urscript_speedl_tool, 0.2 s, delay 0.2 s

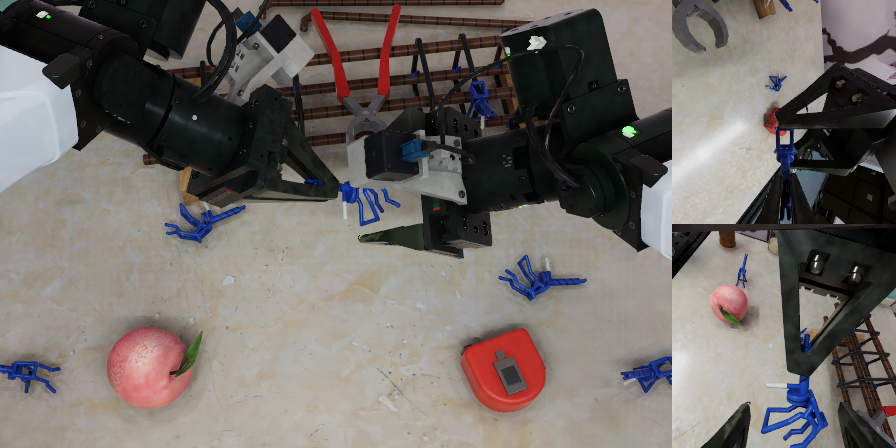R 27 540 310, -83 54 12, -6 -30 95, 68. L -16 517 308, 79 61 -7, 58 -78 -22, 7. Camera 710, -1 88 47, 100 1 0

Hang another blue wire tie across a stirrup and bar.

speedl(in_tool([-0.002, -0.015, -0.125, -0.04, 0.00, -0.05]), a=5) # right
rq_move(71) # right
speedl(in_tool([0.000, 0.000, 0.000, 0.00, 0.00, 0.00]), a=5) # left
rq_move(255) # left
